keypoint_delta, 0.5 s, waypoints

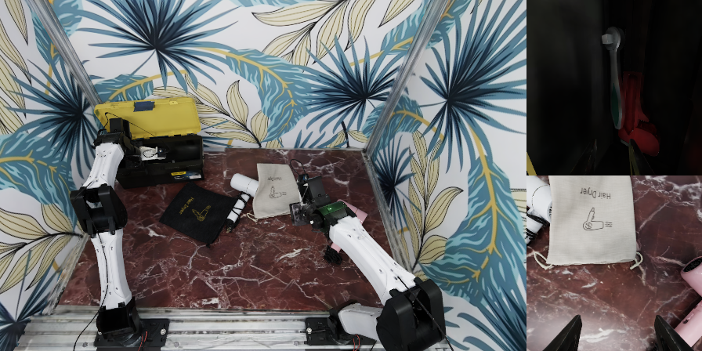R 147 726 433, -6 82 56, 98 -5 18, 61. L -464 786 697, 2 87 49, 12 48 -87, 28. Camera 886, 2 78 62, 100 -2 0

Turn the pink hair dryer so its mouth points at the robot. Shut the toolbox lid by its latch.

R537504488532514500542517446 L505434466496499507493491512
